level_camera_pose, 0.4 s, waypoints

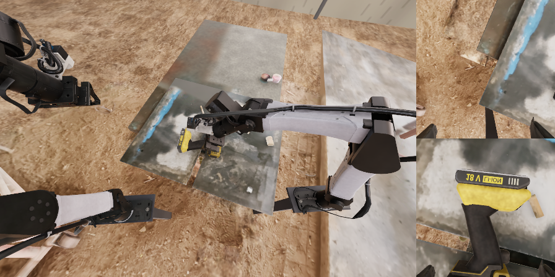R -2 511 289, -54 83 15, 7 -14 99, 88. L -361 332 301, -3 91 42, 100 -1 9, 82. Camera 648, 2 87 49, 100 -2 0
R499628322446583515507486599088 L410583325497591542600499509082

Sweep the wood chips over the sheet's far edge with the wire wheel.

R496639323449585516509487599079
